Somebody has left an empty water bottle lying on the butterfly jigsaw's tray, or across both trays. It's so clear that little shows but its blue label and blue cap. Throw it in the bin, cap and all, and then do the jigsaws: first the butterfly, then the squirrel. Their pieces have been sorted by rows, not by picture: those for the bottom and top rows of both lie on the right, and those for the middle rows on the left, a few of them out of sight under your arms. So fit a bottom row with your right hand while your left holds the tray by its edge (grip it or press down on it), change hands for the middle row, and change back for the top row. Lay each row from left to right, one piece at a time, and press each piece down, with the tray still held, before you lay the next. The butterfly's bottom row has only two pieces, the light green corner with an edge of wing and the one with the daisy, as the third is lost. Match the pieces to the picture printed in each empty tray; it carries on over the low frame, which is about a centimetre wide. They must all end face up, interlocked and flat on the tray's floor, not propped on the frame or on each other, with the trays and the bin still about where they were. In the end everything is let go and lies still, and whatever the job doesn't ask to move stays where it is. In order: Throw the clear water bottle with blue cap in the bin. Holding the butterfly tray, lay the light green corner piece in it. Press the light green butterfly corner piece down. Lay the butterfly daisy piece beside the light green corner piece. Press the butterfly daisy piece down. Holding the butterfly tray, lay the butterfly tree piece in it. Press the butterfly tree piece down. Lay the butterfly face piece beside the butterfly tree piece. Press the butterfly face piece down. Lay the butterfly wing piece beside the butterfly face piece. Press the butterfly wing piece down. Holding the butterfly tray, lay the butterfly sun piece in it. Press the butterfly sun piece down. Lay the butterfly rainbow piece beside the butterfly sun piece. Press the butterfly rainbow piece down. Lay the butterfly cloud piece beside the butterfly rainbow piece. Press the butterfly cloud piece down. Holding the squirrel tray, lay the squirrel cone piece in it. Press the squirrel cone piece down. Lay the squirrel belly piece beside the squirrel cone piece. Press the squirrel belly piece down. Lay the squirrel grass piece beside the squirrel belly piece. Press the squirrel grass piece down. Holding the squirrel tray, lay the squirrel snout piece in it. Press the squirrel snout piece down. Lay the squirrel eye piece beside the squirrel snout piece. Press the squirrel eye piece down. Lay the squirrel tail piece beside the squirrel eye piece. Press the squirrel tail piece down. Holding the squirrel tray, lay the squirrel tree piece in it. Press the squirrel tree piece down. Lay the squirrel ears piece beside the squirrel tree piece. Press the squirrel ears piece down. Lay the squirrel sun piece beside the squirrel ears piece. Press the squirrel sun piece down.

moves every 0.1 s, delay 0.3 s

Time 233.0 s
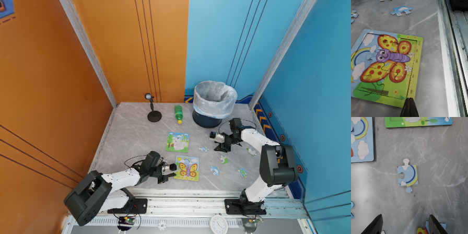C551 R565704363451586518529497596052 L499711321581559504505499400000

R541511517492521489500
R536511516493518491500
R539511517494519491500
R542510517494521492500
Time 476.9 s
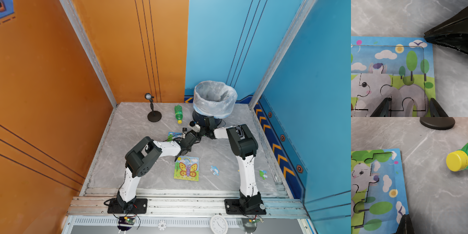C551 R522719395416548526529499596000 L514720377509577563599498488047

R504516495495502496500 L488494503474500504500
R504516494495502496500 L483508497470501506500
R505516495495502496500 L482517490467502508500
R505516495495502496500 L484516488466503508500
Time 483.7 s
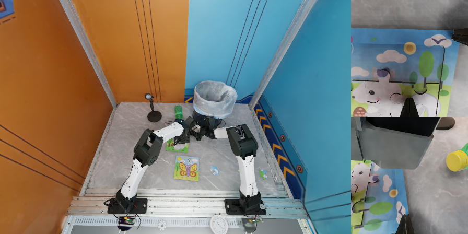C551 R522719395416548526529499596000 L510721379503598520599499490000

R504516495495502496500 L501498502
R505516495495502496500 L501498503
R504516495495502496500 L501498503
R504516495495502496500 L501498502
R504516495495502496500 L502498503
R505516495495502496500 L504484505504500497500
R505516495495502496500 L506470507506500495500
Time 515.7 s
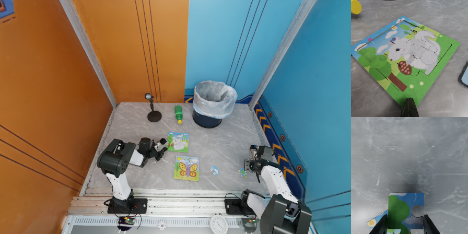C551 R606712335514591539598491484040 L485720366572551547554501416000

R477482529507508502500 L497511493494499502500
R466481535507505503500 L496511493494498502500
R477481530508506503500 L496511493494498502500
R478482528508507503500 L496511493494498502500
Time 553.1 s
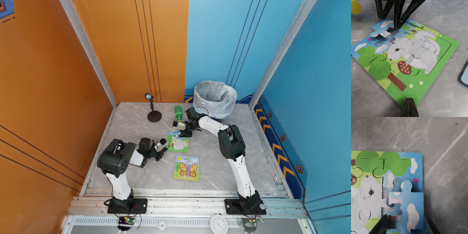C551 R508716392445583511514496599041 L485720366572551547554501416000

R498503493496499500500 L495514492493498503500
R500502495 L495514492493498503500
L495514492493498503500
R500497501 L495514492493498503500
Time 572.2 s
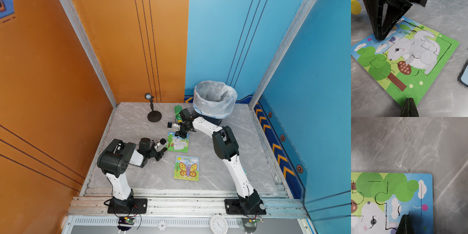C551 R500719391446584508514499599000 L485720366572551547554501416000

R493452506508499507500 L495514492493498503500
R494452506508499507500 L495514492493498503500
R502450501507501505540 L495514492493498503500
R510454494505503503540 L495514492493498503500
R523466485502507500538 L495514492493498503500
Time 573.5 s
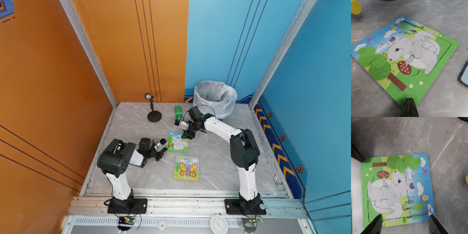C551 R513699380449584518526495596053 L485720366572551547554501416000

R541507480499513496500 L495514492493498503500
R532504486500511497500 L495514492493498503500
R531503489500511498500 L495514492493498503500
R532505488500511498500 L495514492493498503500
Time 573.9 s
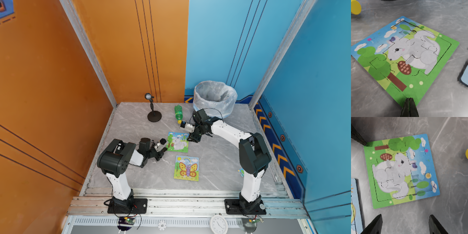C551 R524699373455586522537496593053 L485720366572551547554501416000

R540509480498512496500 L495514492493498503500
R532507485499510497500 L495514492493498503500
R531506486499510497500 L495514492493498503500
R534509483499511497500 L495514492493498503500
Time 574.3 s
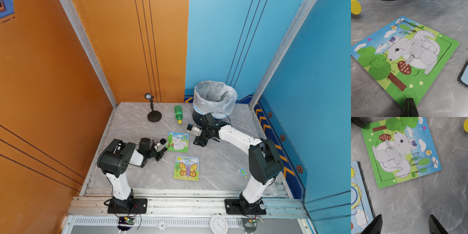C551 R534699367459588525546496589053 L485720366572551547554501416000

R541512478498512497500 L495514492493498503500
R532509484498510497500 L495514492493498503500
R531508486499510498500 L495514492493498503500
R533511482498510498500 L495514492493498503500
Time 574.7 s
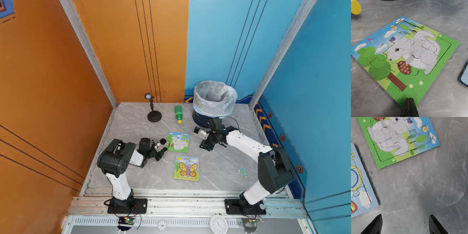C551 R544699361463589528555496584053 L485720366572551547554501416000

R541515475496512497500 L495514492493498503500
R532511481497509498500 L495514492493498503500
R531511481497509498500 L495514492493498503500
R533515477496510498500 L495514492493498503500
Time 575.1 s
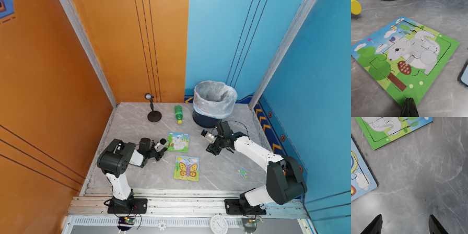C551 R554700356467589532563495578053 L485720366572551547554501416000

R540517472495511498500 L495514492493498503500
R530514478495509498500 L495514492493498503500
R530514478496508498500 L495514492493498503500
R531517475496508499500 L495514492493498503500
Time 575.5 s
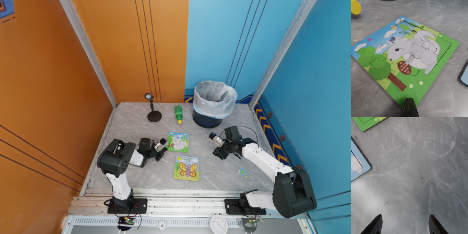C551 R564701350471589535571495570053 L485720366572551547554501416000

R539519469495510499500 L495514492493498503500
R528515475495506499500 L495514492493498503500
R524515476496504500500 L495514492493498503500
R526517473495504501500 L495514492493498503500
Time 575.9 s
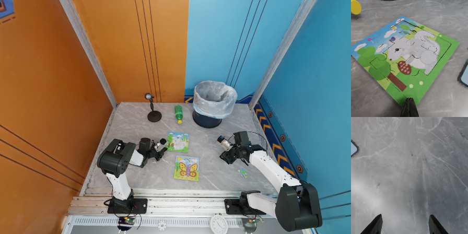C551 R575703344476589539580495560053 L485720366572551547554501416000

R533520468495506501500 L495514492493498503500
R522516474495503501500 L495514492493498503500
R519518474495501502500 L495514492493498503500
R521520473495502503500 L495514492493498503500
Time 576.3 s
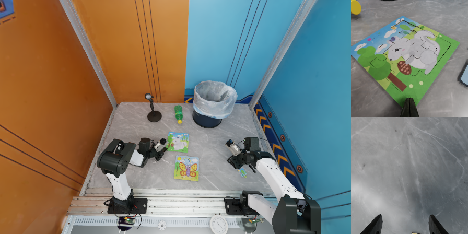C551 R585704339481589541586495550053 L485720366572551547554501416000

R527522469496504503500 L495514492493498503500
R518518474496501503500 L495514492493498503500
R511517478497499503500 L495514492493498503500
R507517481497498503500 L495514492493498503500
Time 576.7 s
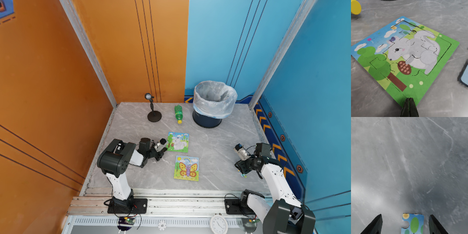C551 R595708332486590542591496541053 L485720366572551547554501416000

R506518481497499504500 L495514492493498503500
R504517483497498504500 L495514492493498503500
R498514487497497504500 L495514492493498503500
R493516490497496504500 L495514492493498503500
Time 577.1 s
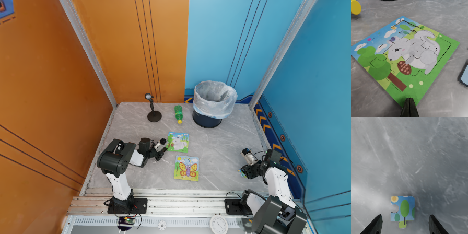C551 R602710328488590542593495536053 L485720366572551547554501416000

R491517492497496504500 L495514492493498503500
R491519493497497504500 L495514492493498503500
R493517495498497504500 L495514492493498503500
R493517496498497504500 L495514492493498503500
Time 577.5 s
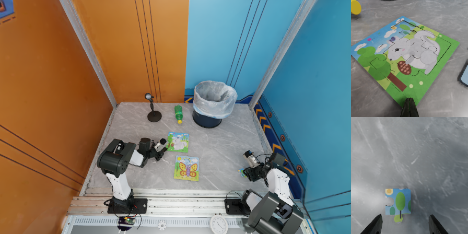C551 R603712326488590542593496536053 L485720366572551547554501416000

R494517496499497504500 L495514492493498503500
R493516495499498504500 L495514492493498503500
R493513495499498503500 L495514492493498503500
R493510496498498503500 L495514492493498503500
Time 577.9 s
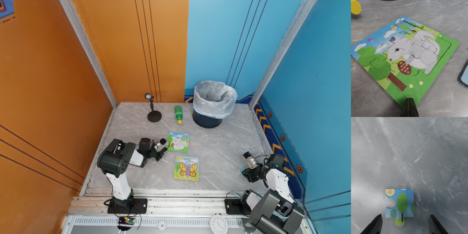C551 R603715326487590541593497537053 L485720366572551547554501416000

R493508496498498503500 L495514492493498503500
R493508495498498504500 L495514492493498503500
R493508494498498504500 L495514492493498503500
R493508495498498503500 L495514492493498503500
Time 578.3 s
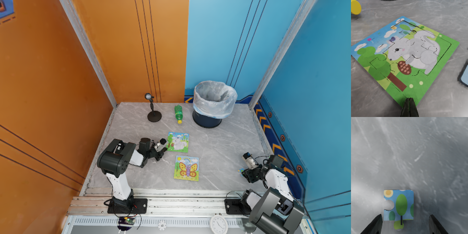C551 R603716326487590542593496537053 L485720366572551547554501416000

R495505496 L495514492493498503500
R498502499 L495514492493498503500
L495514492493498503500
L495514492493498503500
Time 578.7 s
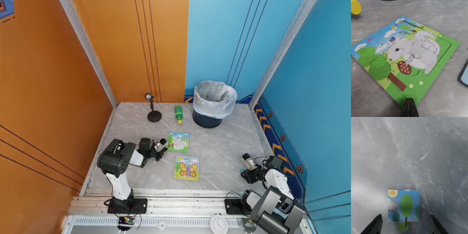C551 R602718324484590540592499538053 L485720366572551547554501416000

L495514492493498503500
L495514492493498503500
L495514492493498503500
R500502499 L495514492493498503500
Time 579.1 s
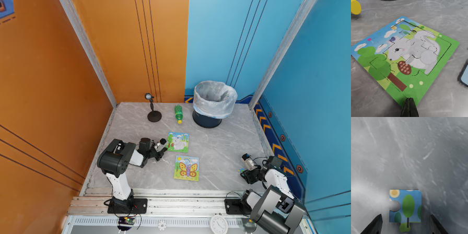C551 R602718325484590540592499539053 L485720366572551547554501416000

R500504499 L495514492493498503500
R500506499 L495514492493498503500
R500506499 L495514492493498503500
R501505500 L495514492493498503500
R501504501 L495514492493498503500
R501503501 L495514492493498503500
R501503500 L495514492493498503500
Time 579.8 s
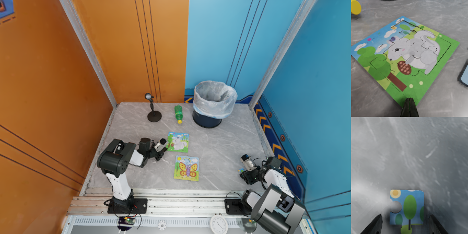C551 R601720324484590540592500539053 L485720366572551547554501416000

L495514492493498503500
L495514492493498503500
L495514492493498503500
L495514492493498503500
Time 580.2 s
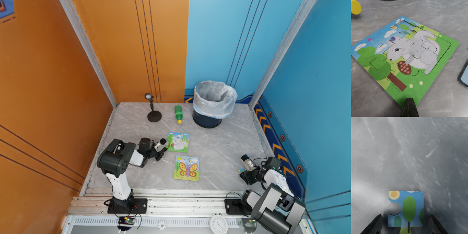C551 R601721324484590540592499539053 L485720366572551547554501416000

L495514492493498503500
L495514492493498503500
L495514492493498503500
L495514492493498503500
L495514492493498503500
L495514492493498503500
L495514492493498503500
L495514492493498503500
L495514492493498503500
R500501499499500500495 L495514492493498503500
R500501499499500500495 L495514492493498503500
R500500500500500500494 L495514492493498503500
R501500500500500499494 L495514492493498503500
R502500500500500499494 L495514492493498503500
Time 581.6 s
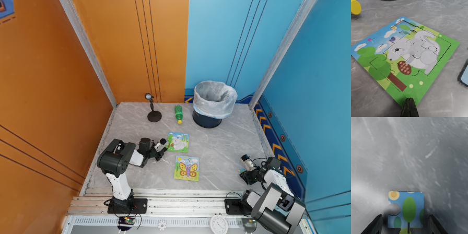C551 R601721324483590540592500539050 L485720366572551547554501416000

R502501499499500499494 L495514492493498503500
R502500499499500499494 L495514492493498503500
R502500499499501499494 L495514492493498503500
R502500499499501499495 L495514492493498503500
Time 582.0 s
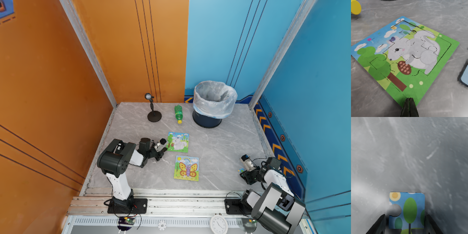C551 R601721325483590541592500539043 L485720366572551547554501416000

R502500499 L495514492493498503500
R502500499 L495514492493498503500
R502500499499501499507 L495514492493498503500
R502491499504500495500 L495514492493498503500
